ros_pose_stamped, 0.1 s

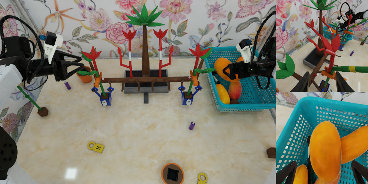R 557 -382 122, 67 22 -71, 30 -96 -2, 93. L 447 252 277, 42 -88 -23, -88 -46 14, 47. Camera -2 -1 710, 59 7 -80, 4 -100 -5
right_pose: {position: {x: 0.5570, y: -0.3817, z: 0.1219}, orientation: {x: -0.916, y: -0.135, z: -0.373, w: 0.064}}
right_gripper: {position: 0.0926}
left_pose: {position: {x: 0.4471, y: 0.2525, z: 0.2773}, orientation: {x: 0.692, y: -0.370, z: 0.500, w: 0.367}}
left_gripper: {position: 0.0466}

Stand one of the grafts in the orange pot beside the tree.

right_pose: {position: {x: 0.5570, y: -0.3817, z: 0.1217}, orientation: {x: -0.916, y: -0.135, z: -0.373, w: 0.065}}
right_gripper: {position: 0.0930}
left_pose: {position: {x: 0.4279, y: 0.2378, z: 0.2958}, orientation: {x: 0.655, y: -0.389, z: 0.511, w: 0.399}}
left_gripper: {position: 0.0385}
